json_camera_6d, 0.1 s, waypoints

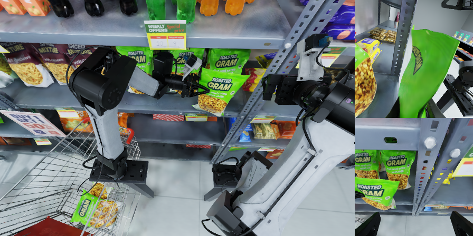R 287 -101 448, 3 -46 89, 100 1 -4, 95. L 112 -113 631, 98 21 -4, -17 69 -70, 29. Camera 651, 0 -51 -86
{"right": {"position": [0.287, -0.101, 0.448], "rotation": [-0.011, -0.886, -0.463, 0.999, 0.006, -0.036], "gripper": 0.095}, "left": {"position": [0.112, -0.113, 0.631], "rotation": [0.123, -0.695, -0.709, -0.174, 0.688, -0.705], "gripper": 0.029}}

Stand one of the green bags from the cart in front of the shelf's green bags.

{"right": {"position": [0.287, -0.101, 0.448], "rotation": [-0.010, -0.886, -0.463, 0.999, 0.007, -0.035], "gripper": 0.095}, "left": {"position": [0.119, -0.134, 0.623], "rotation": [0.051, -0.603, -0.796, -0.162, 0.782, -0.602], "gripper": 0.026}}
